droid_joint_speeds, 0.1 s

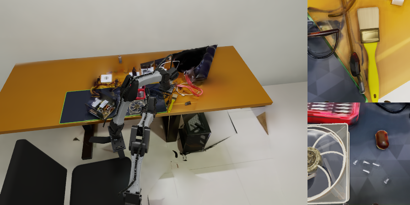R joints 61 138 109 -15 -13 -11, 270 342 69, 14 73 -67, 98 -20 -1, 24. L joints 17 117 105 -61 -7 -28, 439 388 133, 25 20 -95, 72 -70 4, 49. Camera 24 -494 1152, 21 62 -76, 94 -33 0

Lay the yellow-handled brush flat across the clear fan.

[-0.27, -0.35, -0.60, 0.34, -0.39, -0.12, 0.74, -0.07, 0.48, 0.54, -0.18, 0.01, -0.22, 0.46]
